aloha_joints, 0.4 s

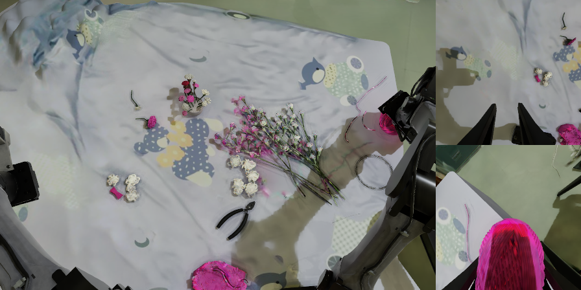R joints -33 120 80 -18 0 24, 421 -475 35, 43 -28 -86, -80 -56 -22, 70. L joints 42 79 76 -67 10 26, 239 383 202, 34 9 -94, 25 -97 0, 36. Camera -27 33 886, 43 -3 -90, -8 -100 0
[0.741, 1.387, 1.329, -1.174, 0.182, 0.461, 0.40, -0.583, 2.086, 1.393, -0.323, 0.008, 0.424, 0.76]

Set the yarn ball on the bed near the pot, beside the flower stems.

[0.741, 1.387, 1.329, -1.174, 0.182, 0.461, 0.40, -0.460, 2.013, 1.599, -0.682, -0.045, 0.275, 0.72]
